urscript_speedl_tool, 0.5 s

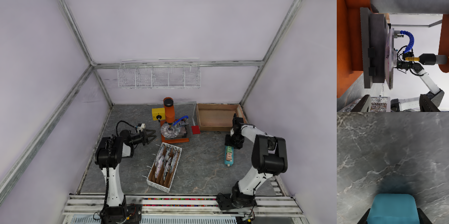R 401 862 442, 1 100 9, 94 2 -33, 47. L -109 779 489, 94 0 34, 0 -100 1, 55. Camera 882, -1 75 66, 100 2 0

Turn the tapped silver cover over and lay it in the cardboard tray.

speedl(in_tool([0.000, 0.000, 0.000, 0.00, 0.00, 0.00]), a=5) # right
rq_move(246) # right
speedl(in_tool([0.000, 0.001, -0.001, 0.00, 0.00, -0.01]), a=5) # left
rq_move(100) # left
